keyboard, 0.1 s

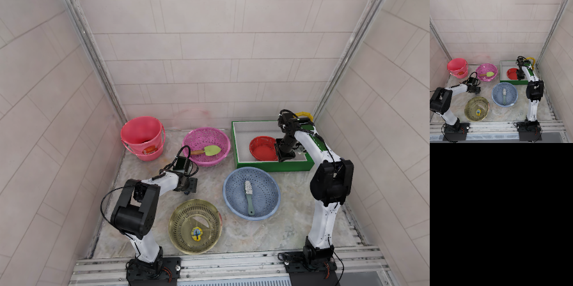R 319 761 558, -3 100 10, -7 -10 99, 36. L -127 889 468, 14 93 34, -99 9 14, 64. Camera 909, 0 76 65, 100 -1 0

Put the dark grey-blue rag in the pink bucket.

R> r1 w1 x1 L> x8
